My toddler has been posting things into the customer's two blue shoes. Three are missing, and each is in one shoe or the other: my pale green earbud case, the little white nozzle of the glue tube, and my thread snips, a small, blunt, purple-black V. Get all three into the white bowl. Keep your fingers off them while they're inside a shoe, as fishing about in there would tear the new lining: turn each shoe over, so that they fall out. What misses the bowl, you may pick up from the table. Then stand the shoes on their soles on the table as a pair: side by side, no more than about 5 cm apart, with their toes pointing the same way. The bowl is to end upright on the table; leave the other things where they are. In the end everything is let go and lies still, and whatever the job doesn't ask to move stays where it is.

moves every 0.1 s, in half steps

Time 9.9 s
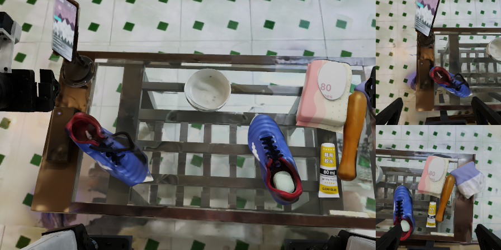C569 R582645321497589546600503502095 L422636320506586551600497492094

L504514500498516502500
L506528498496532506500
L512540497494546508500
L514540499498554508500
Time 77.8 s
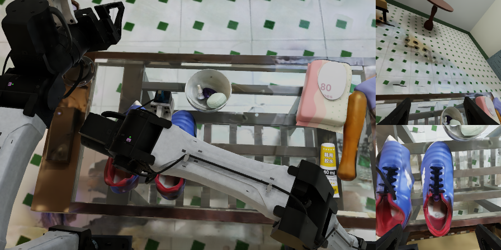C569 R479681303506596529599498486094 L452635358535532588589459479073

R496486506506504506500
R496488504504502506500
R496488502
R496492500
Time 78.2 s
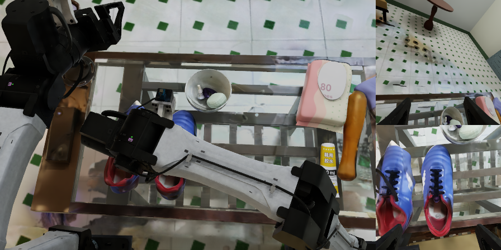C569 R479679303505595531599500485094 L452635358535532588589459479073

R494498500
R494502500
R496504500
R498504500
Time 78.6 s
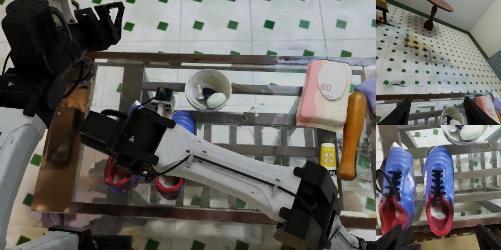C569 R479679304504595531599501485094 L452635358535532588589459479073

R498504500
R500504498
R500504498
R500504498
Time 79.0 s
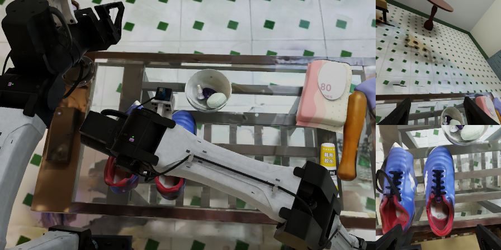C569 R478679304504595531599501485094 L452635358535532588589459479073

R500504498
R500504498
R500504498
R500504498
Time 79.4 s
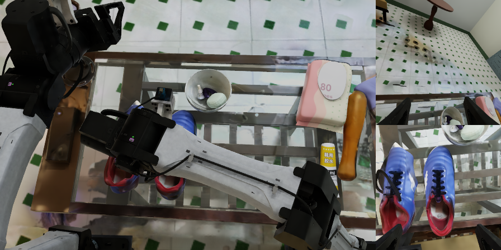C569 R478679304504595531599501485094 L452635358535532588589459479073

R500504498
R500504498
hold
hold
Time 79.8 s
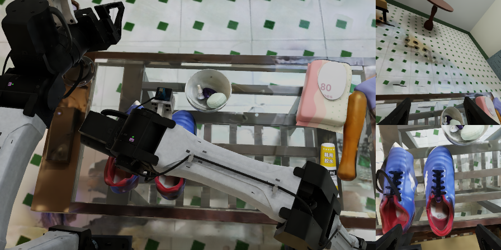C569 R478679304504595531599501485094 L452635358535532588589459479073

R500504498
done
